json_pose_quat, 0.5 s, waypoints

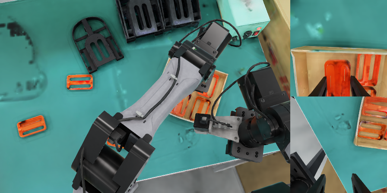R 163 -186 104, 6 16 -99, 91 -41 -1, 45. L 352 -145 42, 24 -14 -96, -52 -85 0, 40. Camera 81 31 822, 30 -6 -95, -21 -98 0
{"right": {"position": [0.163, -0.186, 0.104], "rotation": [0.051, -0.838, -0.539, -0.068], "gripper": 0.045}, "left": {"position": [0.352, -0.145, 0.042], "rotation": [0.037, 0.953, -0.268, 0.134], "gripper": 0.040}}

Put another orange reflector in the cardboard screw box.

{"right": {"gripper": 0.044}, "left": {"position": [0.352, -0.147, 0.044], "rotation": [0.037, 0.953, -0.268, 0.135], "gripper": 0.028}}
